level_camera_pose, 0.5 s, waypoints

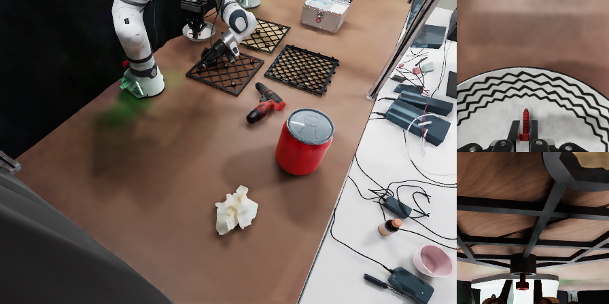R -150 807 1094, -78 50 -37, 43 0 -90, 21. L -203 836 1424, -20 91 -36, -88 0 48, 11. Camera 859, 0 83 56, 100 0 0
R462702524422550463543500410021 L449709606480591464412500548011

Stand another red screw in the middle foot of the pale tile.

R462687533452578461567504426022 L452699607484592465408499540000
